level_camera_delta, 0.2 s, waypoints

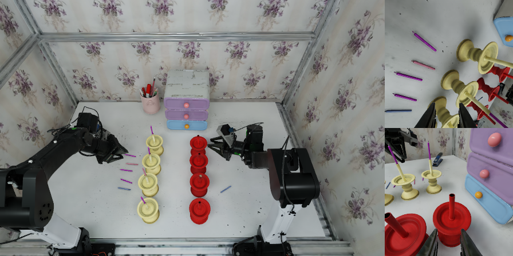R 88 748 531, -89 25 38, 40 2 92, 29. L -273 748 477, 50 82 29, 69 -58 43, 29. Camera 861, 1 77 63, 100 -1 0

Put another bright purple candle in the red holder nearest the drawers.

R500499500500500500501 L492510516477480503501
